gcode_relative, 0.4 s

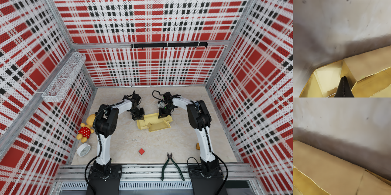R 388 -56 15, -12 52 -84, 23 -81 -53, 0. L 366 81 34, -2 -43 -90, 20 -89 42, 0. Camera -123 35 884, 64 1 -77, 0 -100 -2

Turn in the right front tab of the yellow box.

T2 G91 G1 X-0.1 Y-0.5 Z0.2
